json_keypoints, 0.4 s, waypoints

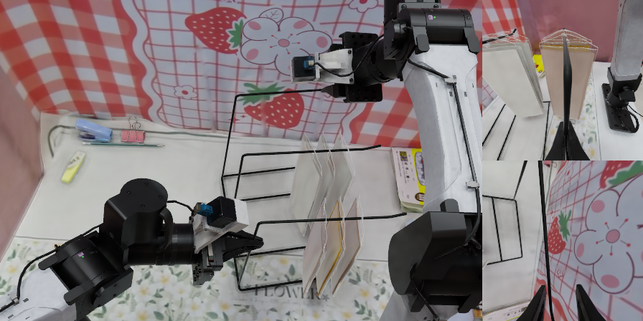R 424 -140 299, 47 44 -77, 82 12 57, 35. L 157 -33 221, 20 -94 -29, -98 -20 -4, 3. Camera -87 -29 803, 56 4 -83, 7 -100 0
{"right": {"points": [367.6, -193.3, 390.4, 401.0, -143.3, 282.9, 446.0, -136.6, 314.2]}, "left": {"points": [133.0, 79.7, 256.0, 145.2, -34.9, 220.5, 168.1, -30.3, 221.3]}}

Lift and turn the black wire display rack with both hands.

{"right": {"points": [380.1, -208.6, 367.0, 396.0, -148.1, 260.8, 443.5, -137.6, 288.7]}, "left": {"points": [133.0, 79.7, 256.0, 146.9, -34.6, 220.5, 166.5, -30.7, 221.3]}}
